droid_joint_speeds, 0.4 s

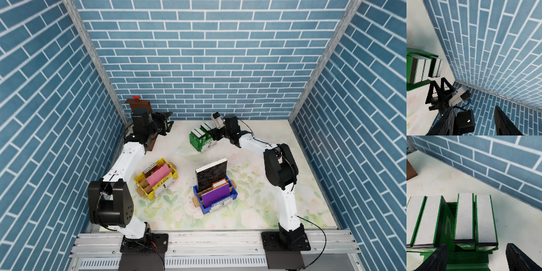R joints 26 128 97 -2 -10 -7, 554 -14 139, 68 51 -53, 60 -80 1, 62. L joints -2 91 74 -2 30 -94, 478 206 309, 81 -53 -27, 34 4 94, 46. Camera -130 60 895, 65 -1 -76, -1 -100 1

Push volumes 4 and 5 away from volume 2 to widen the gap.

[0.00, 0.13, 0.15, -0.02, 0.00, 0.00, 0.31, 0.00, 0.00, 0.00, 0.00, 0.00, 0.00, 0.50]
